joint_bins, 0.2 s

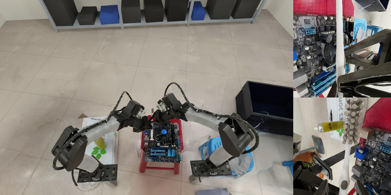R joints 38 91 56 -23 -34 49, 237 -4 581, 1 72 -69, -1 -69 -72, 40. L joints -41 85 50 -22 33 -50, 203 10 579, -1 -72 -70, -2 -70 72, 9. Camera -162 30 1423, 56 0 -83, -4 -100 -2

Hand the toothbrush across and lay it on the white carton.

119 116 132 107 123 118 108 128 128 128 129 128 128 7
